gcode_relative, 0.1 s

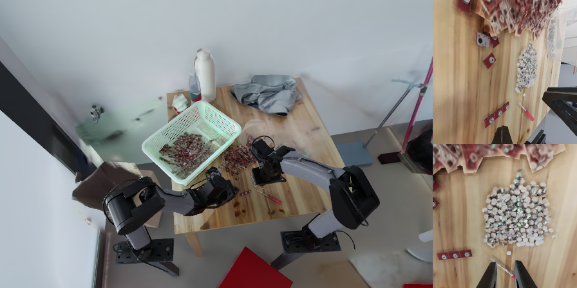R 235 -159 55, 17 4 -99, 18 -98 -1, 20. L 204 -49 42, 39 -70 -60, 15 -59 79, 0. Camera -182 35 976, 55 -1 -84, -5 -100 -2

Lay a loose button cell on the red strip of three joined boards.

T1 G91 G1 X0.0 Y0.0 Z0.0 A0.0 B0.0 C0.0 S19.3
T2 G91 G1 X-0.3 Y0.4 Z0.2 A0.0 B-0.2 C0.1 S0.0
